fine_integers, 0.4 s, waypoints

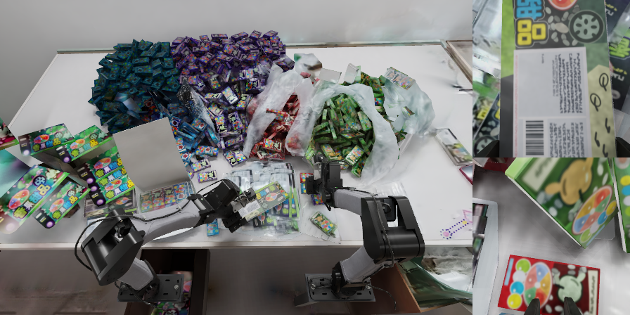R 385 -283 24, 65 6 -76, 8 -100 -1, 21. L 241 17 60, 28 -45 -85, -89 -46 -5, 86. Camera -96 4 917, 56 2 -83, 0 -100 -3
38498,-28299,2419,-29115,-1107,-10788,2110,24134,1664,6006,23844,-14699,7232,8591

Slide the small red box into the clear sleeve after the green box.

39425,-28103,3999,-29410,-1061,-10052,3666,24134,1664,6006,23844,-14700,7231,7530
